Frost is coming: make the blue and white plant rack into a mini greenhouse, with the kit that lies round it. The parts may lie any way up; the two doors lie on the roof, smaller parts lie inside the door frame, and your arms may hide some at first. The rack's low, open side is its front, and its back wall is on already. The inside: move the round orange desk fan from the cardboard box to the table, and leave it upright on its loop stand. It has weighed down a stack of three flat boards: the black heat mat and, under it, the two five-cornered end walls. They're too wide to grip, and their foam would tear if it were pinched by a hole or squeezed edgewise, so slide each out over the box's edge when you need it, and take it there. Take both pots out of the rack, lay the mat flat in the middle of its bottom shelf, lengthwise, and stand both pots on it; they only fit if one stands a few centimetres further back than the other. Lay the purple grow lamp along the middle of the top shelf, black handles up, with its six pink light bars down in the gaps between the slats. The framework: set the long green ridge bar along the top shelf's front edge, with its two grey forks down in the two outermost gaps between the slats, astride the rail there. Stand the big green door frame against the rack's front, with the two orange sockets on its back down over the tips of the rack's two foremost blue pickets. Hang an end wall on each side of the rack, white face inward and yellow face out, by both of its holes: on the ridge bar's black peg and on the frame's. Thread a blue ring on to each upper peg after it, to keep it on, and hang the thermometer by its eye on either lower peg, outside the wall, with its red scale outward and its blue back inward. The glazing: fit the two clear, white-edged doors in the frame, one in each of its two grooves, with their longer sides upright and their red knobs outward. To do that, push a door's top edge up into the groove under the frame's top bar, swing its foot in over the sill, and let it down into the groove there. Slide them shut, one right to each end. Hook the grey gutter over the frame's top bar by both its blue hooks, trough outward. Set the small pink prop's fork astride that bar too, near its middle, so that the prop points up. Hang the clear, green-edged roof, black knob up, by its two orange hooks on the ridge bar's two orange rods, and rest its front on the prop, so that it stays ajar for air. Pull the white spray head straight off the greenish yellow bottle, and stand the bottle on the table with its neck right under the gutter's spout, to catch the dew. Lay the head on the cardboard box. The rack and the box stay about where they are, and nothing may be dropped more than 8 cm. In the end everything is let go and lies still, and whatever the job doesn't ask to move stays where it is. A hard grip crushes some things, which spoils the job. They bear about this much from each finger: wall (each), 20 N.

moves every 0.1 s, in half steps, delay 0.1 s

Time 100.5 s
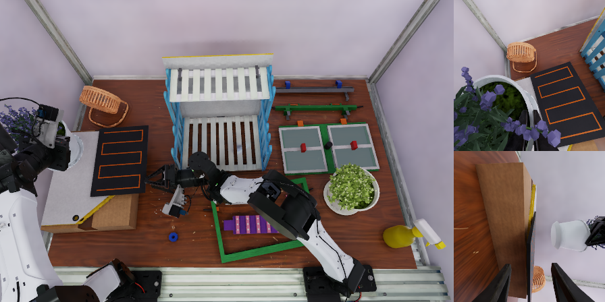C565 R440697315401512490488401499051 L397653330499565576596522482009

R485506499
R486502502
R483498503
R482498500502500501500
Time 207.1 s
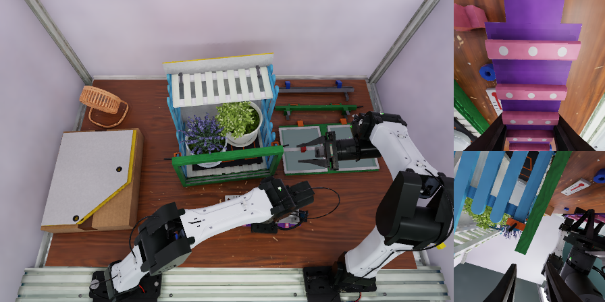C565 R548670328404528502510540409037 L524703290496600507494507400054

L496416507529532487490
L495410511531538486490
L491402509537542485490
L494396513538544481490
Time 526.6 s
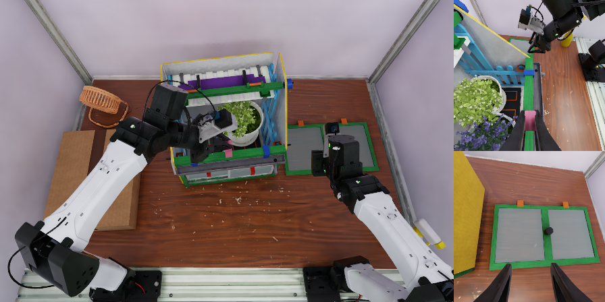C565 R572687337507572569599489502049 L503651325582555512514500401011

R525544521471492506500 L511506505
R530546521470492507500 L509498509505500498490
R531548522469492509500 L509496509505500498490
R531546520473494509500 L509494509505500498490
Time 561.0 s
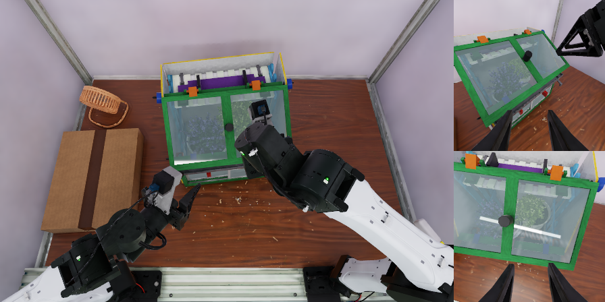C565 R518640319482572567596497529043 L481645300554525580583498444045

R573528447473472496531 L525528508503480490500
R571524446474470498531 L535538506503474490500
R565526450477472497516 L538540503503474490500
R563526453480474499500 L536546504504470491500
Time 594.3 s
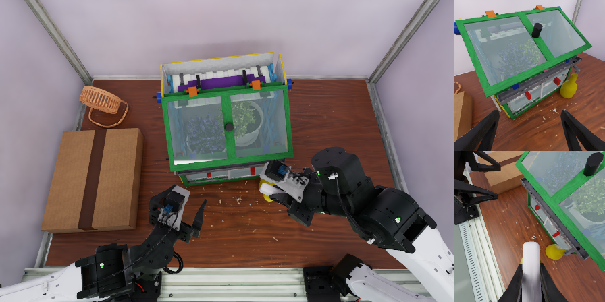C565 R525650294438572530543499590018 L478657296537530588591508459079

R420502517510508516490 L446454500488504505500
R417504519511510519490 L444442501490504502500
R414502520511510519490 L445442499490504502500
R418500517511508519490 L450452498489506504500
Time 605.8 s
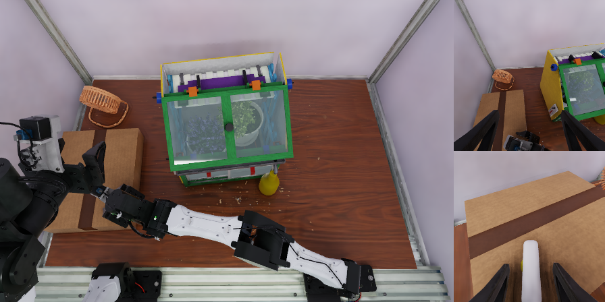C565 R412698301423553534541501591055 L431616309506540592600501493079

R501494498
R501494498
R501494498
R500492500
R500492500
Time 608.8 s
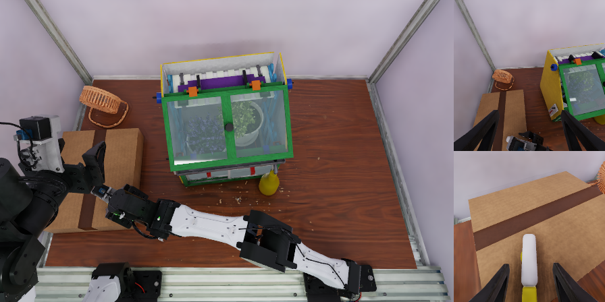C565 R417694300423555534541501591055 L431616309506540592600501493079

R546452474500500500500
R558448468
R564442465499498497500
R573450469496500494500
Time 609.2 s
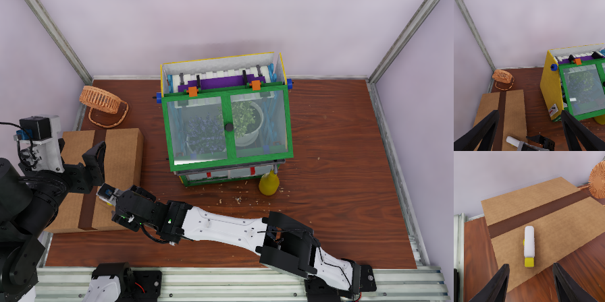C565 R425685296423555533540501592055 L431616309506540592600501493079

R569462478497500492500
R563482484495500491500
R543508490496500489500
R552504490496500489500
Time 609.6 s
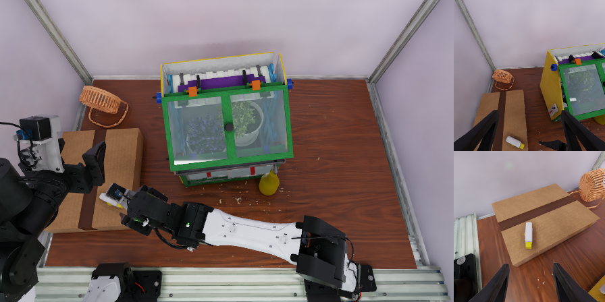C565 R436674293423554533539501592055 L431616309506540592600501493079

R565488485495500491500
R555488487495500491500
R530486493
R507504499
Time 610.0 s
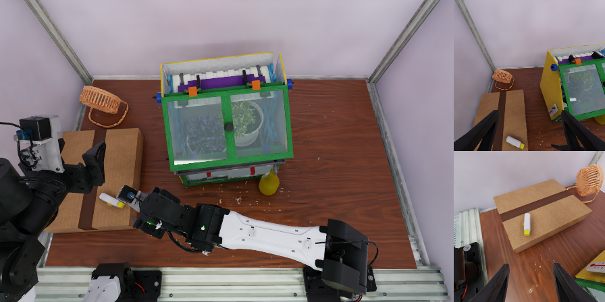C565 R444670290424556532539501592055 L431616309506540592600501493079

R503530499496500494500
R500532500497500492500
R500532500497500492500
R499530502498500495500
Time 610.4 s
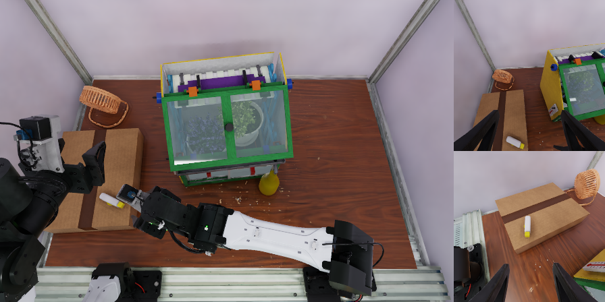C565 R445668290423555532539501592055 L431616309506540592600501493079

R499528502
R497526501
R496520503
R496512503
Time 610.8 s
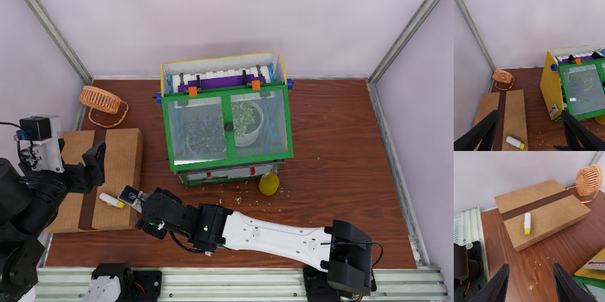C565 R445671290424557531539501592055 L431616309506540592600501493079

R496502503
R496496503
R496494503
R497496501
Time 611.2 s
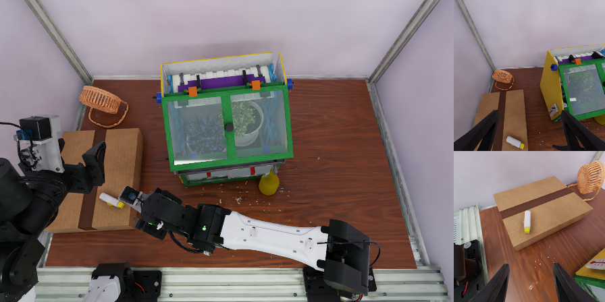C565 R445672290425558531539501592055 L431616309506540592600501493079

hold
hold
hold
hold
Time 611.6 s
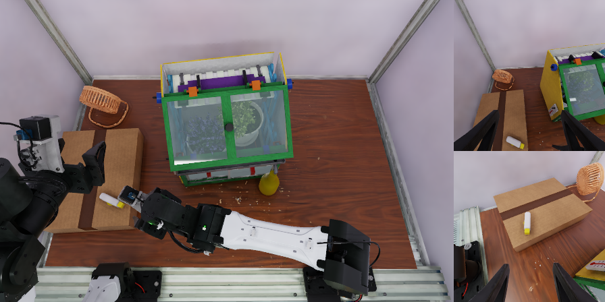C565 R445672290424557532539501592055 L431616309506540592600501493079

hold
R502502510504514502500
R504502520506528505500
R507504530507538508500
R509506536508546511500
R513516533512550512460
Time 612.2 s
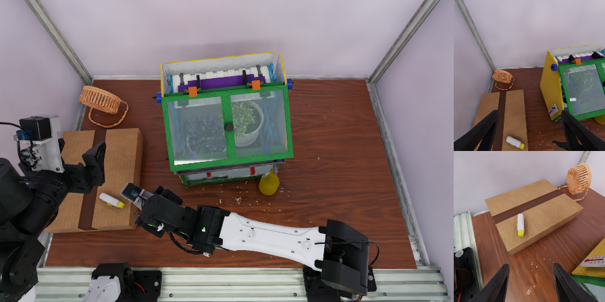C565 R445672293427555541549500587055 L431616309506540592600501493079

R515524532513554513460
R524536532515556514463
R530540535516558517483
R540538537518560518500
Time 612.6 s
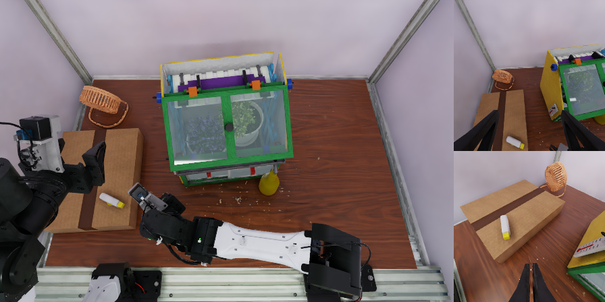C565 R447679297436550559567497574002 L431616309506540592600501493079

R546534538520560519500
R550528534522558520500
R556526532523558520500
R558524527524558523500
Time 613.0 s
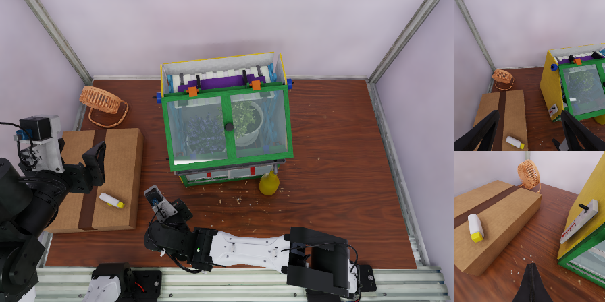C565 R453689301451542577583496555000 L431616309506540592600501493079

R561524521523558525500
R561524517523554527500
R561524512522552529500
R552528512520542523500
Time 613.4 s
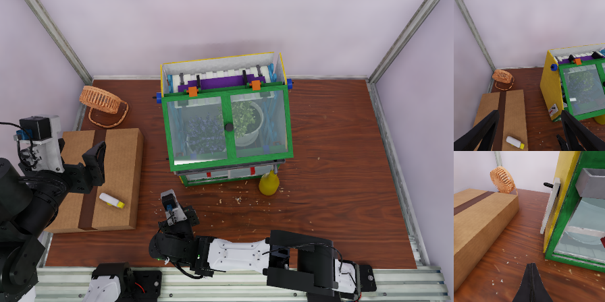C565 R461696304468531590594499533000 L431616309506540592600501493079

R542530514516534517500
R531526513513524513500
R522512509511518510500
R516510508507512504500
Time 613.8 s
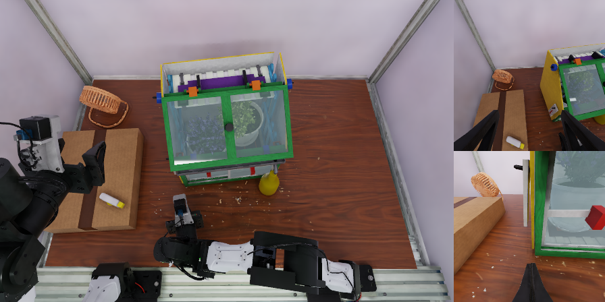C565 R465702306479523595598505521000 L431616309506540592600501493079

R512508508504508500500
R510514507502506496500
R509516509501504494500
R508518511502504492500
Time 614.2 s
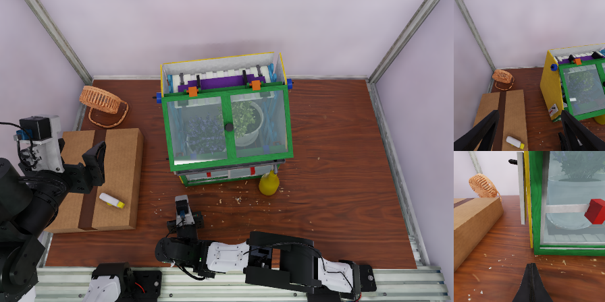C565 R466704306480522595598506519000 L431616309506540592600501493079

R506518510502502492500
R505518509500502491500
R504514506500500491500
R503508504501500494500
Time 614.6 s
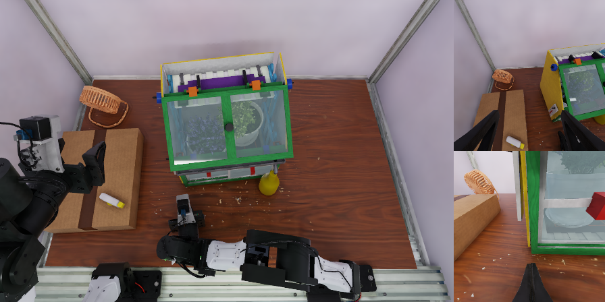C565 R466707308481522596598505519000 L431616309506540592600501493079

R501504503
R502504501
R504506500501500494500
R504506500501500494500
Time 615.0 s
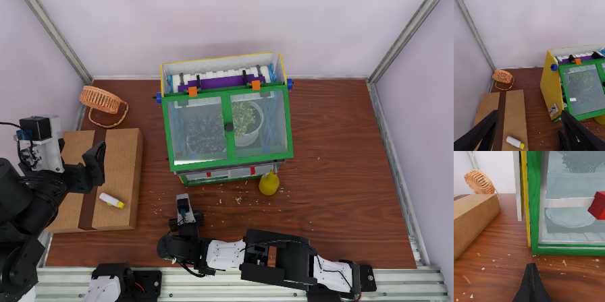C565 R466707308480522596598505519000 L431616309506540592600501493079

R504506500501502494500
R504506500
R504504502
R502500501
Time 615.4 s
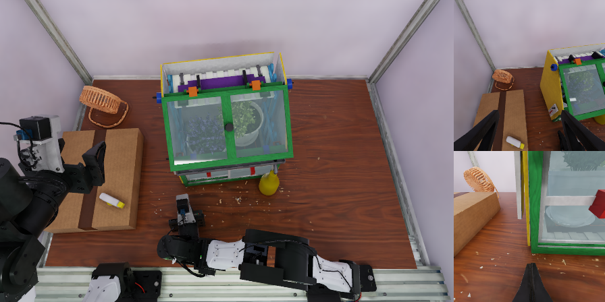C565 R466708308481522595598503519000 L431616309506540592600501493079

R502496501
R502496501
R500494500
R499494502
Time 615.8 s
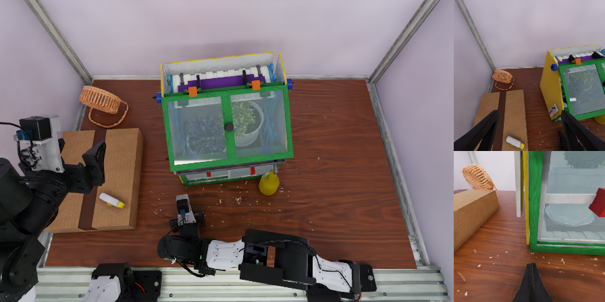C565 R467709308481523595598501519000 L431616309506540592600501493079

R499492502
R497494501
R497494501
R497496501
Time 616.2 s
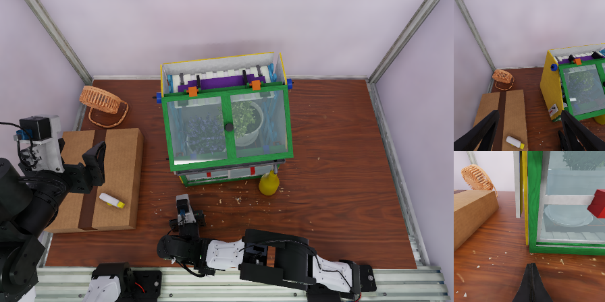C565 R467708308482523596598501518000 L431616309506540592600501493079

hold
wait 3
R496500513499498502500
R490498529499496502500
R493502541
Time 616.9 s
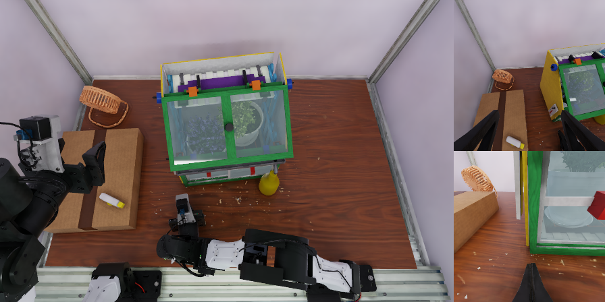C565 R467708309482522596598501518000 L431616309506540592600501493079

R493508546500496500500
R492512534
R488510523498494499500
R486504515497492501500
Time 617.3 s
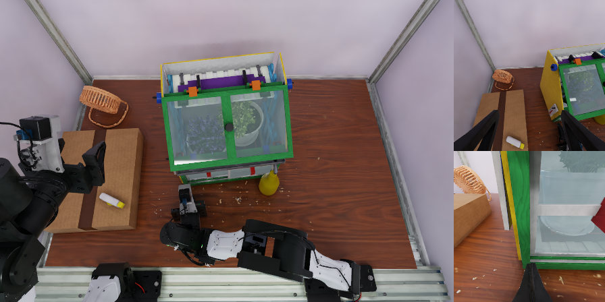C565 R468709316485522596599500515000 L431616309506540592600501493079

R484498514496492503500
R484500514499492502500
R485500517499494502500
R485500517499494502500
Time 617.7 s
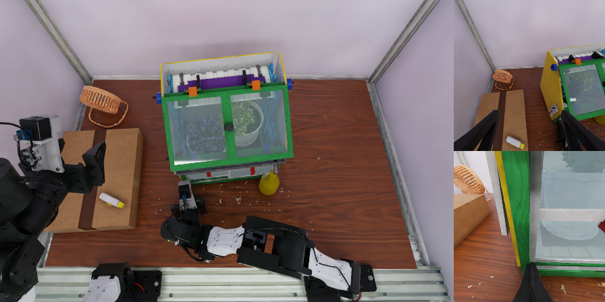C565 R468708319484522596599500516000 L431616309506540592600501493079

R486500520498494504500
R488500525498494504500
R488498530497494505500
R488498534497496505500
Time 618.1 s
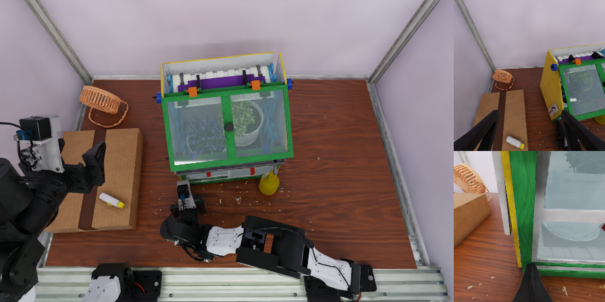C565 R467709319484522596599499517000 L431616309506540592600501493079

R490498538497496505500
R492500534497496505500
R493500528
R495500524
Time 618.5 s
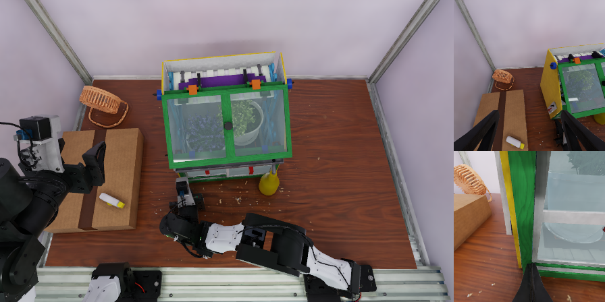C565 R466708321483522596598500517000 L431616309506540592600501493079

R497502521
R497502521
R498502521
R498502521
R497502521
R495502524
R493502528
R492502530
R491502531
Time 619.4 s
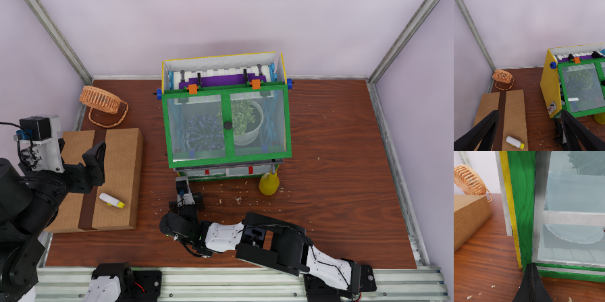C565 R466708322483522596598500517000 L431616309506540592600501493079

R493502528
R495502524
R496502522
R497504521
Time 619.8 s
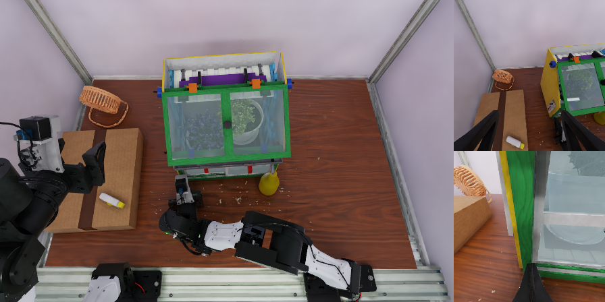C565 R465708323483522596599500517000 L431616309506540592600501493079

R497502521
R497502521
R497502521
R497502521
R504504502498500504500
R510504480500504504500
R516506463499504502500
R522510446498504499500
R523498431
R520478427499500497500
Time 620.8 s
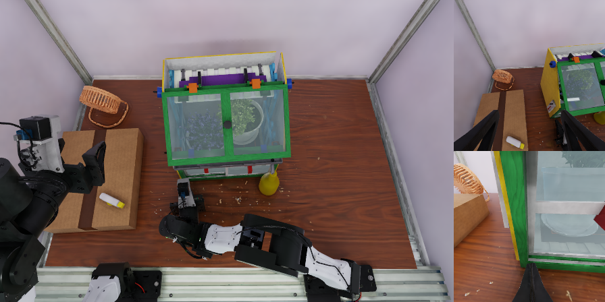C565 R467710319485523596599500515000 L431616309506540592600501493079

R518460442
R510434440501500507500
R505420431500496509500
R507438445501496507500
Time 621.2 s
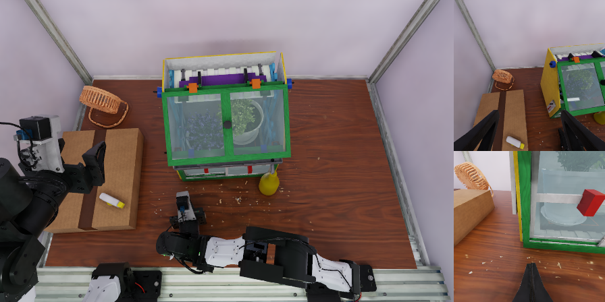C565 R468707309484523596599499516000 L431616309506540592600501493079

R509458464
R514484489
R518494500
R515492501
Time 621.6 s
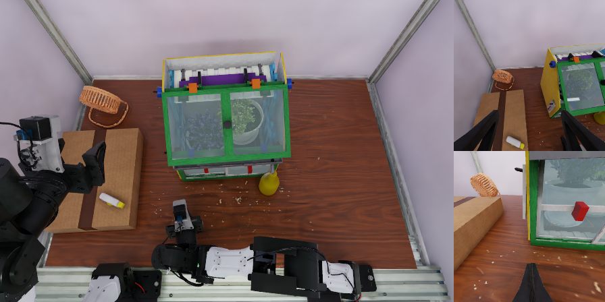C565 R466701303481522596598502519000 L431616309506540592600501493079

R513492500
R511488501
R504484500
R502486501
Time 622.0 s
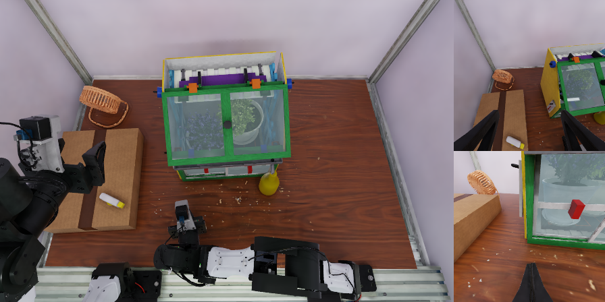C565 R468702302482523596598500519000 L431616309506540592600501493079

R500492500
hold
R500504500
hold
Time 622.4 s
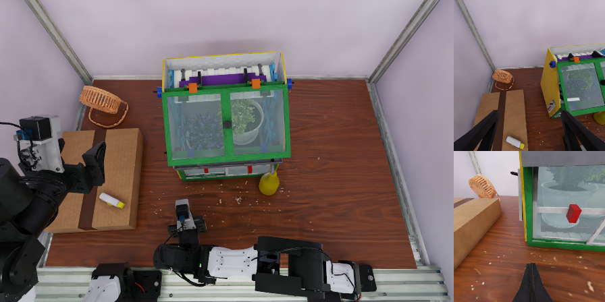C565 R468700303482522596598502518000 L431616309506540592600501493079

hold
hold
hold
hold
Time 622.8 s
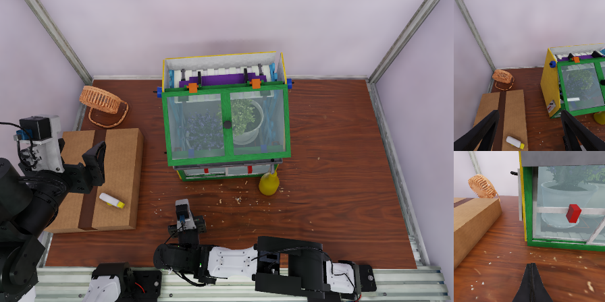C565 R468700303482522596598502518000 L431616309506540592600501493079

hold
hold
hold
hold
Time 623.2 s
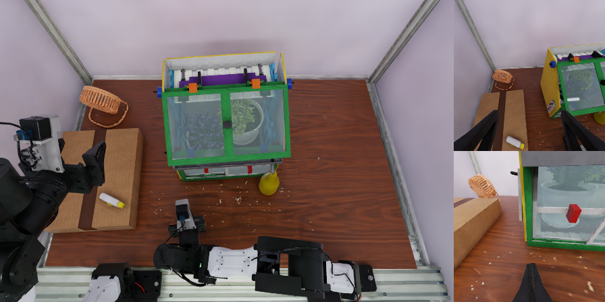C565 R468700303482522596598502518000 L431616309506540592600501493079

hold
hold
hold
hold
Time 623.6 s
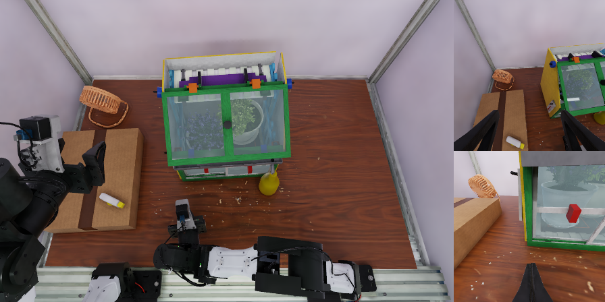C565 R468700303482522596598502518000 L431616309506540592600501493079

done
